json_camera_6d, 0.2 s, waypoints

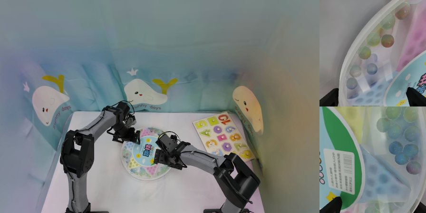R 30 273 974, -22 39 89, 95 27 12, 92. L -153 187 1034, 31 65 69, 92 -1 -40, 92. Camera 984, -2 -57 -82
{"right": {"position": [0.030, 0.273, 0.974], "rotation": [0.197, -0.878, 0.436, 0.955, 0.273, 0.117], "gripper": 0.092}, "left": {"position": [-0.153, 0.187, 1.034], "rotation": [0.255, -0.757, 0.602, 0.916, -0.010, -0.400], "gripper": 0.092}}

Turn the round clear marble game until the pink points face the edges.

{"right": {"position": [-0.021, 0.250, 0.946], "rotation": [0.404, -0.845, 0.350, 0.859, 0.482, 0.172], "gripper": 0.092}, "left": {"position": [-0.121, 0.178, 1.026], "rotation": [0.449, -0.697, 0.559, 0.822, 0.077, -0.564], "gripper": 0.092}}
